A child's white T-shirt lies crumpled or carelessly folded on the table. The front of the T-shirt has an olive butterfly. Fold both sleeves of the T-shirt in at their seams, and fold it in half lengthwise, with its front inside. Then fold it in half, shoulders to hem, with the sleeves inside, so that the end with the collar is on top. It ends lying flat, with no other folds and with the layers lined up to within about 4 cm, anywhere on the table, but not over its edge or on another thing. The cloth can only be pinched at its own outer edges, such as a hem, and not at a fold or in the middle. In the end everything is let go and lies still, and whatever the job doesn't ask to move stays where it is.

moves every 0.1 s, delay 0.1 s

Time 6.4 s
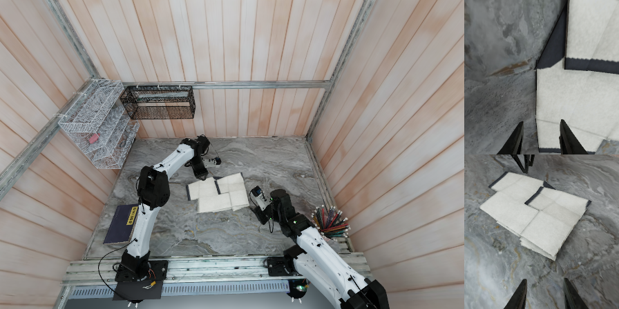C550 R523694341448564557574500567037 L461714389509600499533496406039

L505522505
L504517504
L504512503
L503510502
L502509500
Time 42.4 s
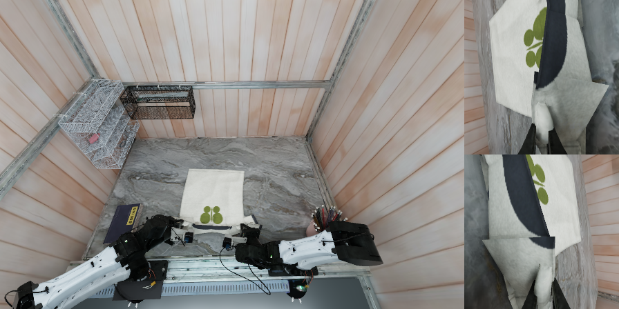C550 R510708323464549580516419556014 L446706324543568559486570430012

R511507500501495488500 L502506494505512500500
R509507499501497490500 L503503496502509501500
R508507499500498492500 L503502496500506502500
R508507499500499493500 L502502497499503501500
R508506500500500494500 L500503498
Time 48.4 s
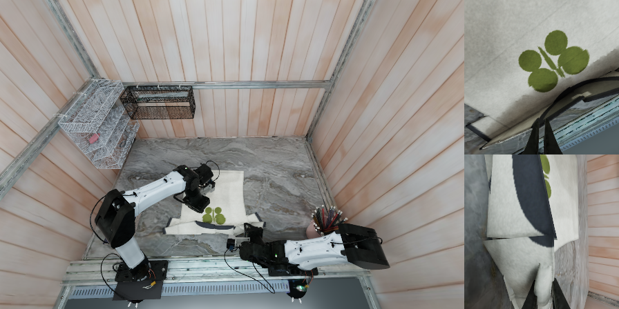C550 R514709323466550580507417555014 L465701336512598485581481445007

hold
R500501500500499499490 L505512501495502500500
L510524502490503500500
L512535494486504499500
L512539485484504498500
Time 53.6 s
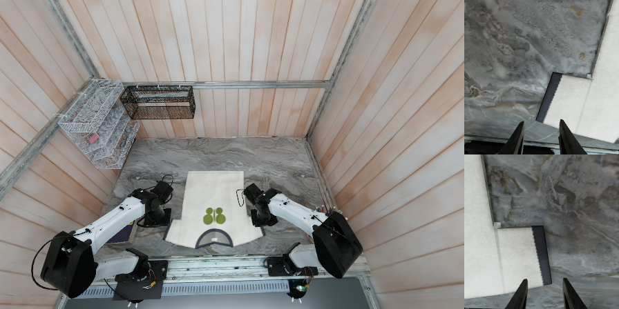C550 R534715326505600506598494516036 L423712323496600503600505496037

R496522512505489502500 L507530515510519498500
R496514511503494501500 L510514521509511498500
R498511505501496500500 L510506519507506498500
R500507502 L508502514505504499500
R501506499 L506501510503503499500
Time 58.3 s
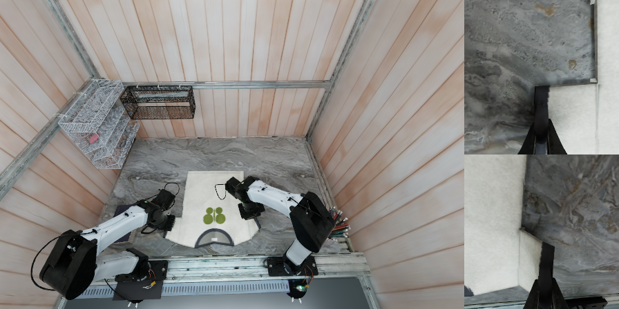C550 R523705333524597501595477522012 L424720327498599512598504481012

R470487487499517480500
R470502488501516482500
R482509490502513485500
R490508494503510487500
R497498497504507492525
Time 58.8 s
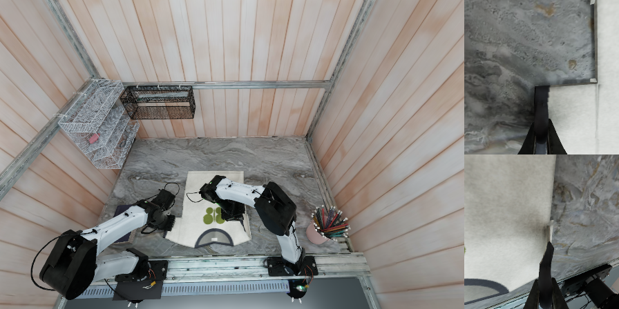C550 R510707329544590492590457509012 L424720327498599512598504481012

R499492500504504495525
R500488500503501497514
R500487501
R500488500
R500488500
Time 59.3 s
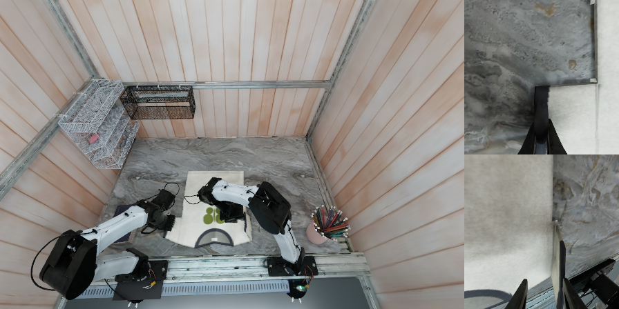C550 R509708329547588492588453503036 L424720327498599512598504481012

R501490499
R502493499
R496485500503499504500 L501492500497500504500
R490476502505498509500 L501484500494499508500
R495458504506496523500 L505467502490497515500
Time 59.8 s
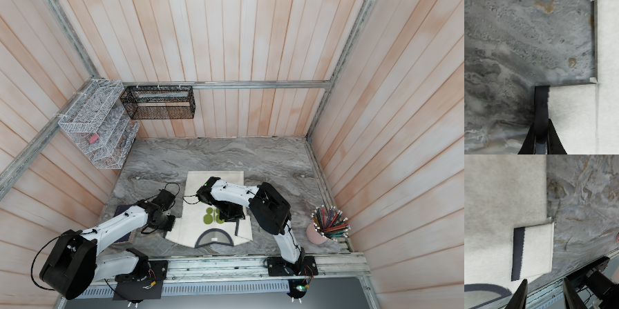C550 R509705329548587493588452504036 L425719326497599510598505480012

R504443505505494535500 L506454505487494520500
R518444505503489546500 L511447502487489524500
R525457505500483552500 L512447496487486526500
R523470506507474552500 L520460491489482525500
R513473508517466553500 L526472491492480523500
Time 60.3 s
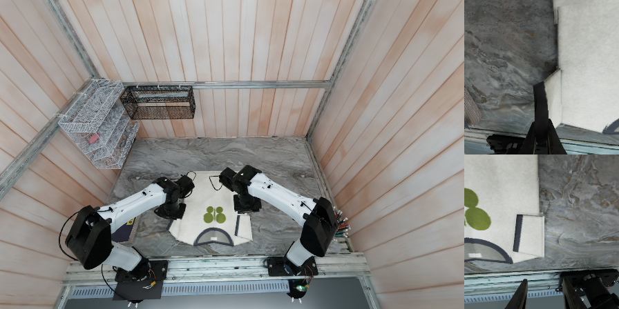C550 R522685330502600502600498507036 L437701331476597496596523486012

R506467513534459548500 L527494491495480522500
R504458516548456543500 L526509492497481522500
R503454519559457531500 L515516493499485520500
R504452520565460520500 L508517495500488517500
R499458518559466510500 L499507498501492512526
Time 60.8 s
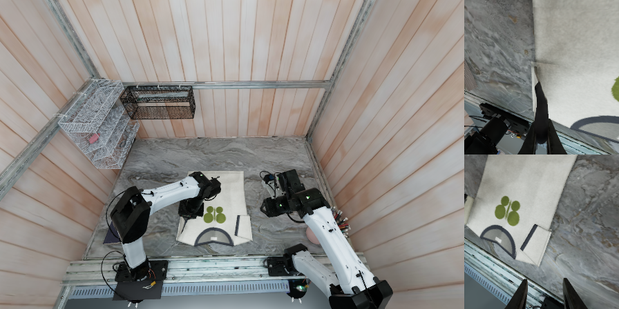C550 R533675330458584534587527542036 L449704329459590486591541499012

R496462516552471503500 L496500500501495509526
R491471514537478501500 L495495501501498506515
R489478512526483501500 L494495500500499506500
R489482511518488502500 L497484501503501501500
R491485510514491503500 L501473503506503496500
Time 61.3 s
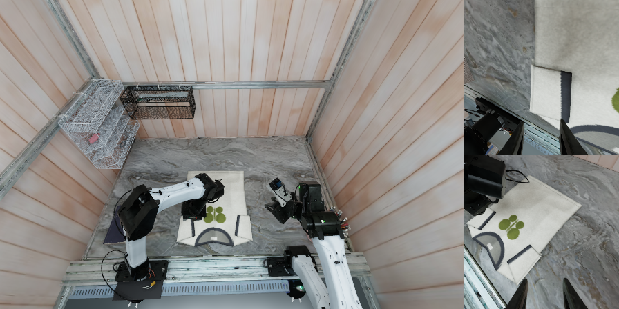C550 R535668331446565553574506567036 L450706329456589485589545506038

R492487510512493503500 L523472510509504490500
R493487510512494504500 L543472516511504484500
R494488509510496503500 L563487522509503482500
R496489508509497503500 L571503523506501483500
R497490506507498502500 L578516525503499483500
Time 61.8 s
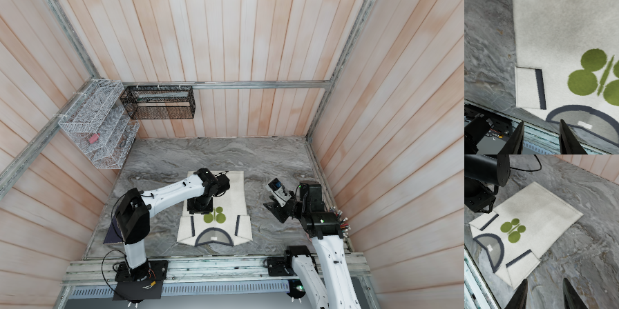C550 R534666333441560554570503572036 L463697334471596498596529506038

R498494505504499501500 L581522525503499482500
R500497503 L583518525503500480500
L585514525503501479500
L583513525503501480500
L579514524502502481500
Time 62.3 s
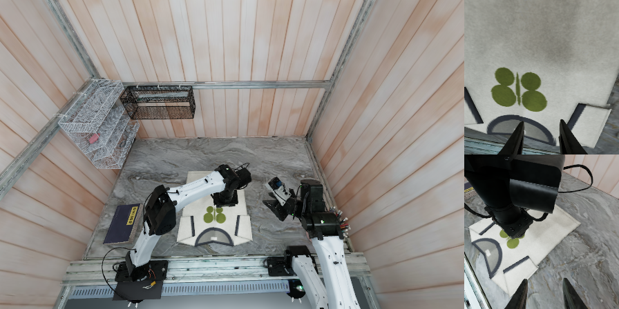C550 R533664334440556556568500573036 L494703344493600503600507507038

L562513518501502485500
L548511513501501488500
L528507506500501492500
L516505503500501495500
L510504502499501497500
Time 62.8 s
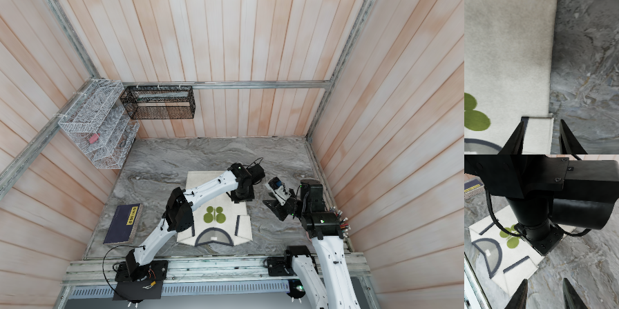C550 R533664334440556556568500573036 L513706350508600505599491505038

L509504503
L508504503
L504506501
L503506501
L503504501
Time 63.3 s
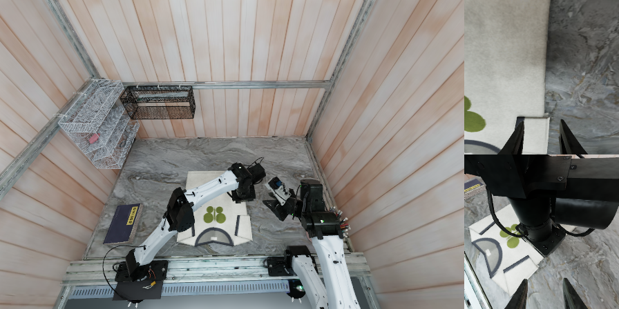C550 R533664334440557556568500573036 L515706350510599504599490505038

L503502502
L503500502
L502498502
L501498502
L500498501
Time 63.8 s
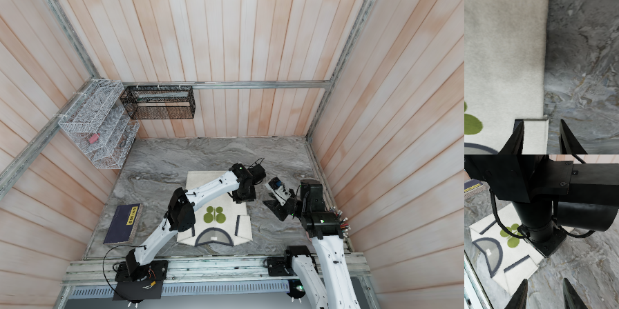C550 R533664334440557556568501573036 L515707350510599504599489505038

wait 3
L500509500500500501500
L500519499499500503500
L500529500498500504500
L499538499498500506500
L499538499498500505500
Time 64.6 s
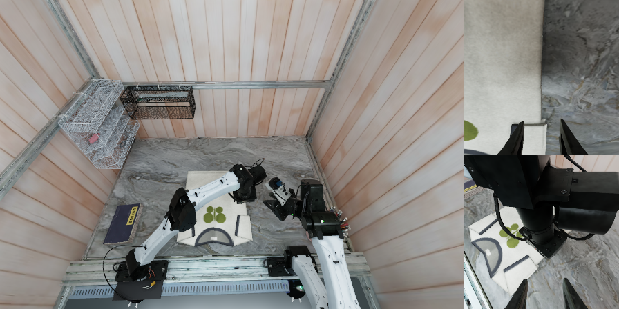C550 R533664334440557556568500573036 L516711351510599504599490505038

L498532499499500504500
L498520498499500503500
L498513499
L498509498
L498508498
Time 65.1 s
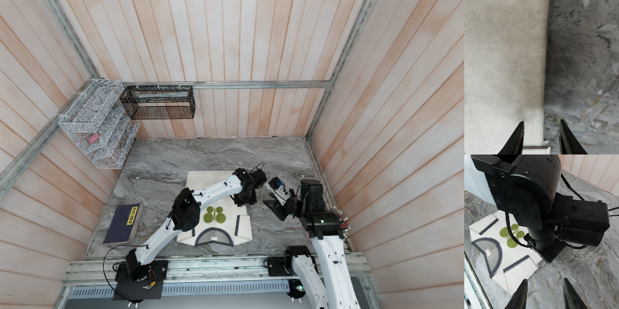C550 R533664334440557556568500573036 L517718351508600502600492505038

L497507498
L497507498500500502480
L497506498500500502480
L497505498500500502489
L498503499
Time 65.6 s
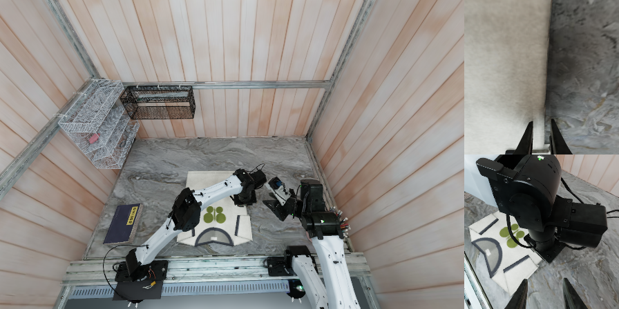C550 R533664334440557556568500573036 L516720351507600502600493505018

L499502499
L499502499
L499502499500500501482
L499500500500500501482
L499500499500500501489
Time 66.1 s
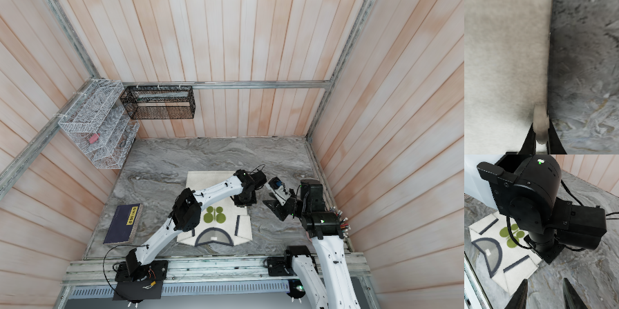C550 R533664334440557556568500573036 L516720351506600503600493504012

L499500500500500500489
L499500500500500500489
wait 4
L499485499499500497509
L499471499499500495500
L494444499500500489500
L489417499500500484500
L478396500501500479500
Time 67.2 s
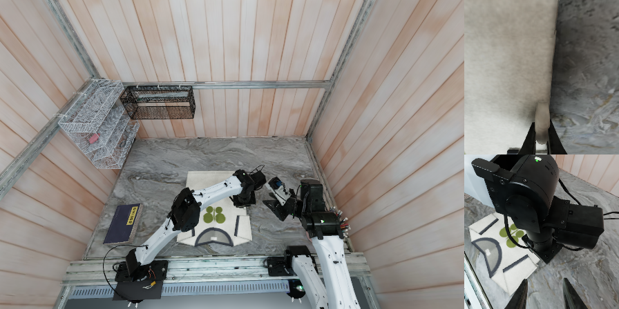C550 R533664334440557556568500573036 L514718349507600501600493504012

L470387505503500476500
L459403504502500478500
L457420502502501480500
L454439499501503482500
L451447497501504483500
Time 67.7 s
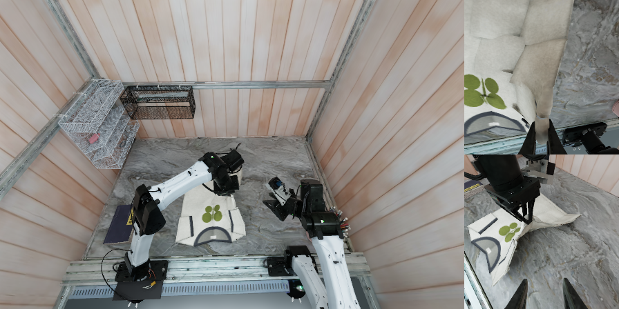C550 R533664334440557556568500573036 L498685349526597503596474507012

L446454498503503482500
L444458499505503482500
L442471498505503482500
L444482499506504483500
L448500499505505483500
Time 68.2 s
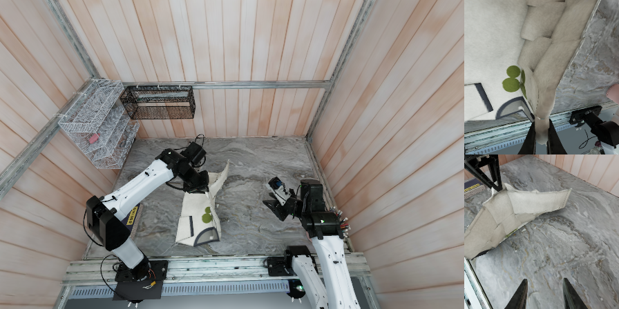C550 R533664334440557556568500573036 L470676348537593502592463510012

L452511500506506484500
L460522501507507482500
L467527504509507480500
L474532507511507476500
L478533510513507474500
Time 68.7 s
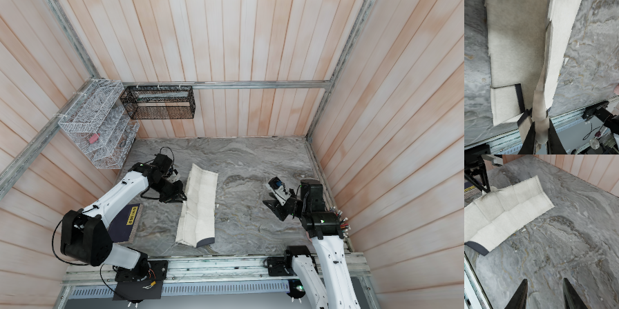C550 R533664334440557556568500573036 L445694344550587498586451515012

L487526512514506475500
L493519515515506477500
L502505516514506483526
L506494516513505487526
L508485515512504491515
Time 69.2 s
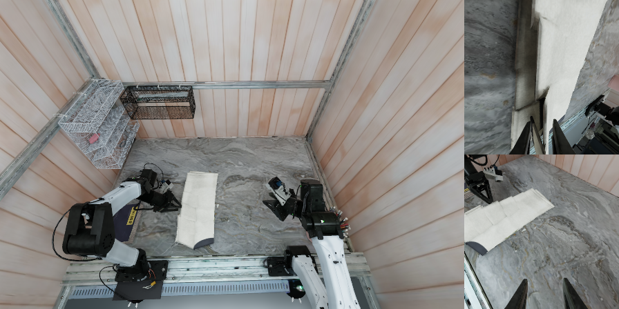C550 R533664334440557556568500573036 L438707344565576500576436510037

L507485512509502492500
L505486510507501493500
L505487509506501494500
L504488508505500495500
L502490507504500497500
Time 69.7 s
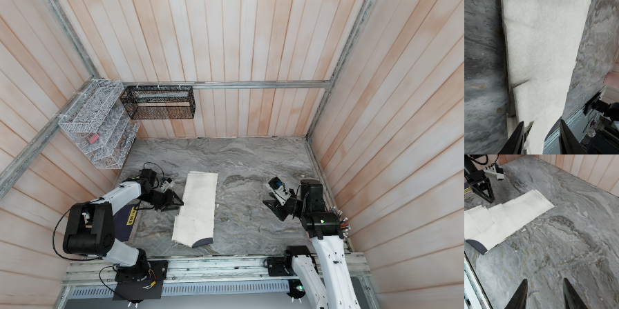C550 R533664334440557556568500573036 L440705346568573502573432506038

L491486508504499498500
L479481510504498500500
L468484491499504499495
L463490468494512498495
L476510440483521493495
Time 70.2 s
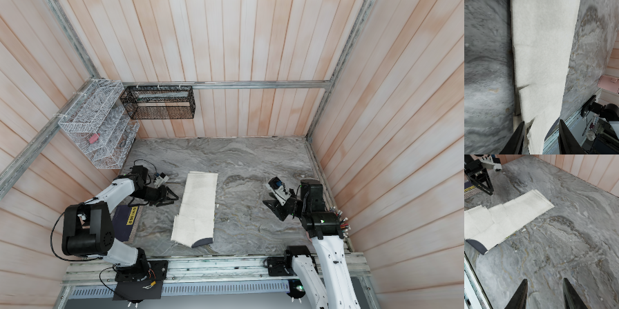C550 R533664334440557556568500573036 L432700349570571509571430503035

L492528423474528489495
R490508496499496499500 L504530426474527488495
R481516493498492498500 L507523434478523490495
R463531485497483496500 L504509455487515494495
R453544480496477494500 L502502471491509498495
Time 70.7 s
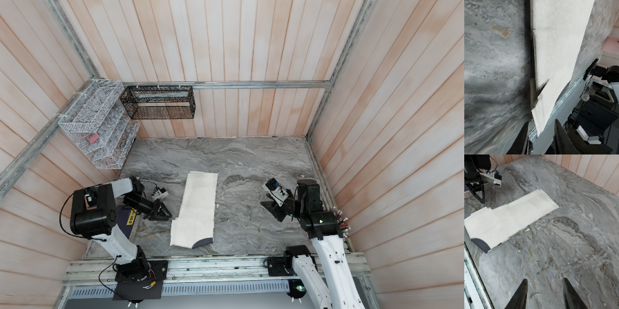C550 R527667332435558549560500580037 L429709330576561476563422501025

R441544476499472494500 L501499478492506499495
R435537477503469496500 L500499480491504500495
R433537480504469497500 L500499480490504501495
R434540483505470497500 L500499481490503501495
R437546481504471495500 L500499483490502501495
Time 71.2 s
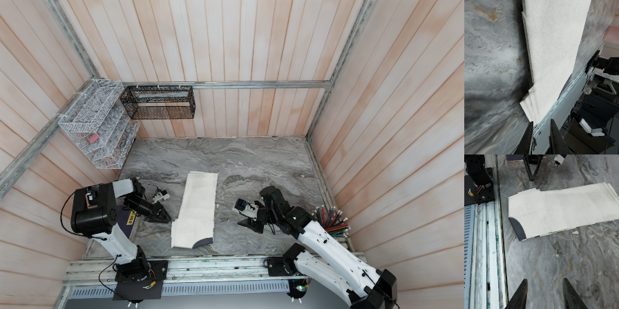C550 R501685319426566512517501598037 L428709328575560473562422499016

R439549476505469494500 L501500488493502500495
R438543476507468496500 L501500493495501500495
R436534478509467499500 L501500497498500500495
R443519487509473504500
R452509492508478507500
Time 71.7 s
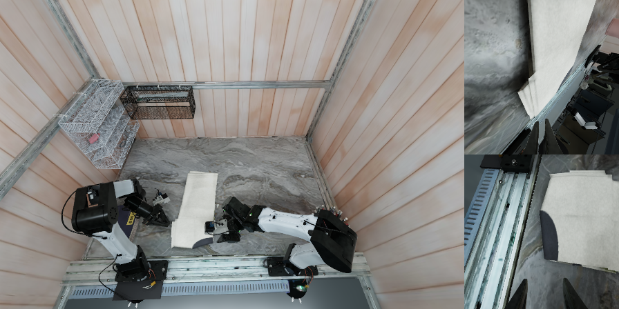C550 R481705309437576485480503598037 L429709325575558468562422503006

R473501494505486507500
R486498493503490505500
R495497493501494503500
R497497493500495502500
R497498493499496502500
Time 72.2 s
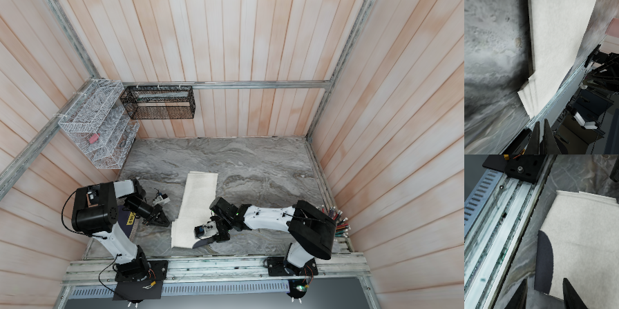C550 R472707310436574482468496595037 L429709325575558468562422503005

R498498492499496501500
R498499493499497501500
R499500495
R500500498
hold
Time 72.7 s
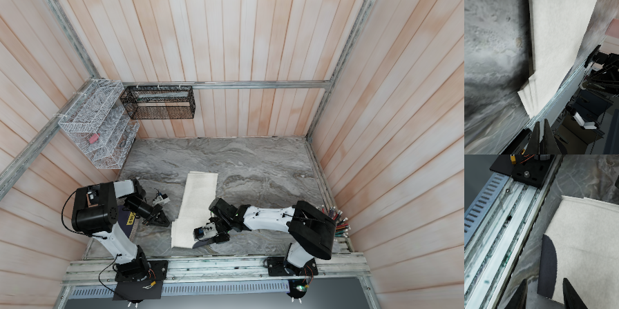C550 R471707308435573479465496593037 L429709325575558468562422504005

hold
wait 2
R491509497499502499507
R481517494499504499507
R474525493499505499506
R471527496500507500500
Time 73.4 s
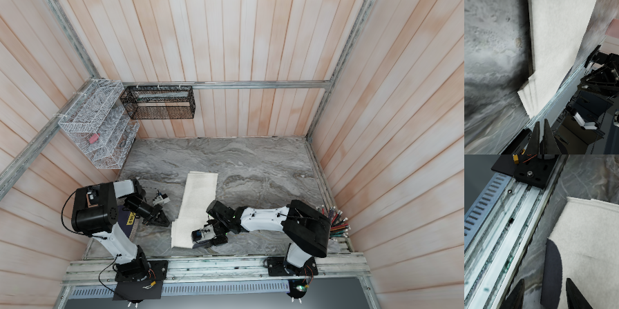C550 R468710305437574476463498593043 L429709325575558468562422504005

R474522503501508502500
R477516506502507503500
R484507508503506503500
R490501508503505502500
R496501507502504501500
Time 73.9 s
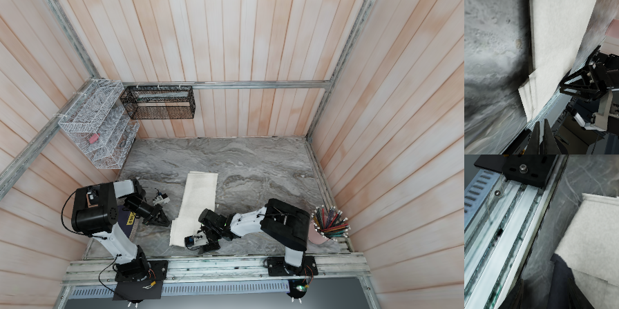C550 R461719303436573477466499594045 L429709325575558468562422503005

R498501507502504500500
R499502506502504499500
R499502506501504499480
R500502504501503499480
R500501503501502500489
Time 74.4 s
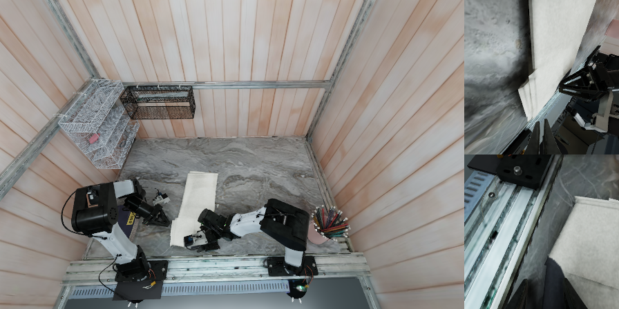C550 R460719304435573480468497595031 L429709325575558469562422503005

hold
hold
hold
R501501499500500499474
R501501499500500499474
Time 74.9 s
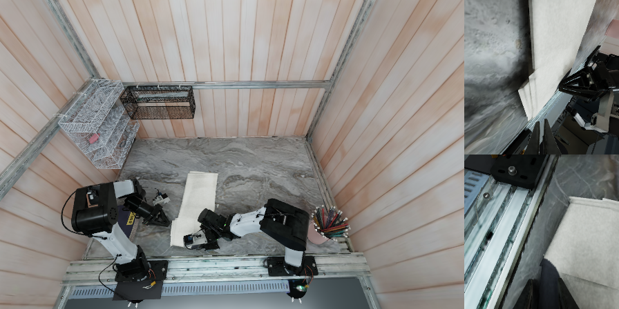C550 R460719305434573482470496595019 L429709325575558469562422503005

R502501498499499499488
R502502498499499499488
R502501498499499499488
R502502498
R502502498
R502501498
R502501498
R502501499
R501501499
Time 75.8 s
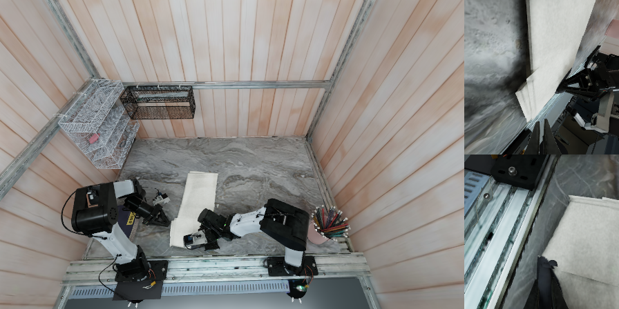C550 R460719305434573481469497595012 L429709325575558469562422503005

hold
R501493500488500499490 L494490503
R501485500477499499490 L489480506499500499500
R501461507459500502490 L481469509512502506509
R501440514445501505490 L476464508523503513509
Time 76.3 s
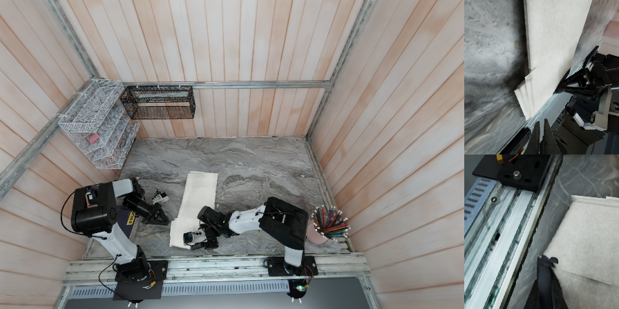C550 R460717305436572472469509595012 L427707327575559470562422503007

R502422522442503508490 L476461505535504520518
R505415525444503509490 L477462505541503524514
R507417530452503511490 L477467507543501527514
R506420537459504512490 L476472510545499528508
R507431549463507510490 L474476513544496528508
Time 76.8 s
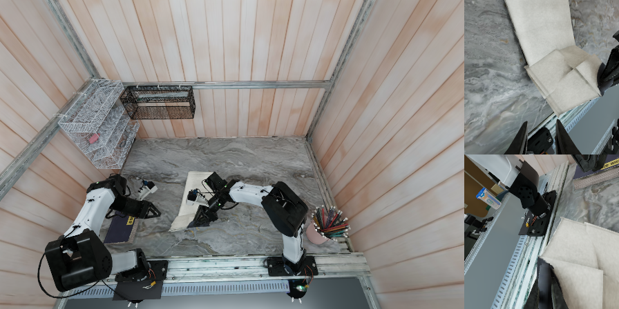C550 R459690322425538446474557578012 L421689329557582508578448465032

R508438558464509507490 L472476518544493527500
R508454569468513503490 L474479521537492523500
R508466576472515499490 L476481522530492518500
R506481581474516497490 L481487521519494512500
R503490585475517497490 L485493519511495508500
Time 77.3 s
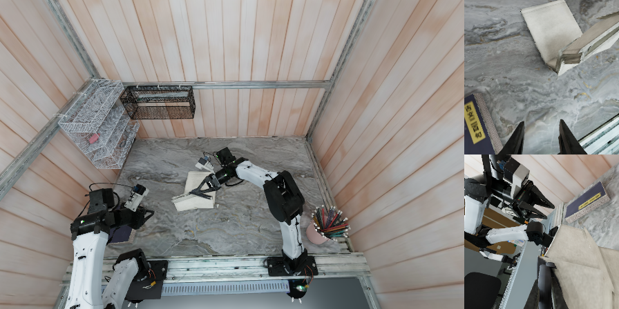C550 R462673353412514454486583553012 L416680329533578552588493454037

R503507584473516497490 L487496516506496505500
R501519583472515497490 L489496514505497505500
R500530576475512500490 L490496513505497504500
R500535568480510502490 L490496512505497504500
R501537556483508504490 L492496511504498503500
